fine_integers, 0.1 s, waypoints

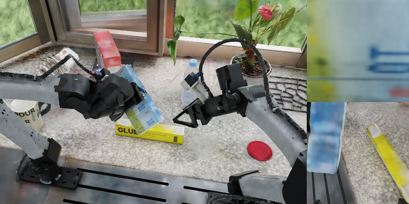R 158 -97 217, 9 82 -56, 89 -32 -32, 78. L 173 57 237, 79 -34 -52, 17 -69 71, 84. Camera -448 -105 833, 72 12 -68, 18 -98 2
15776,-9680,21728,-19492,-11536,-7178,7841,17299,5738,23720,22051,6361,9982,8405

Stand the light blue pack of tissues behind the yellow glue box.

13710,-7203,25528,-18830,-8286,-7206,7946,17367,5809,23711,22127,6369,9956,7040
